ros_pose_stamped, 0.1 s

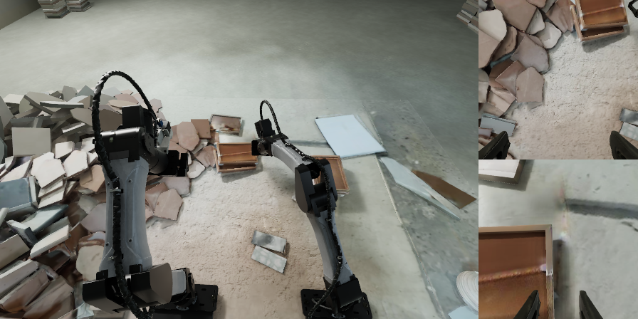R 586 -6 64, 59 16 -79, 12 -99 -10, 38. L 276 268 318, 46 -3 -89, -1 -100 3, 93. Camera -101 43 824, 64 4 -77, 4 -100 -2
right_pose: {position: {x: 0.5859, y: -0.0065, z: 0.0643}, orientation: {x: -0.946, y: -0.042, z: -0.314, w: 0.068}}
right_gripper: {position: 0.0382}
left_pose: {position: {x: 0.2763, y: 0.2683, z: 0.3181}, orientation: {x: 0.971, y: 0.000, z: 0.237, w: 0.017}}
left_gripper: {position: 0.0932}

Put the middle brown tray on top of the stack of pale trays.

right_pose: {position: {x: 0.5957, y: 0.0054, z: 0.0699}, orientation: {x: -0.936, y: -0.055, z: -0.333, w: 0.095}}
right_gripper: {position: 0.0389}
left_pose: {position: {x: 0.2763, y: 0.2682, z: 0.3181}, orientation: {x: 0.971, y: 0.000, z: 0.237, w: 0.017}}
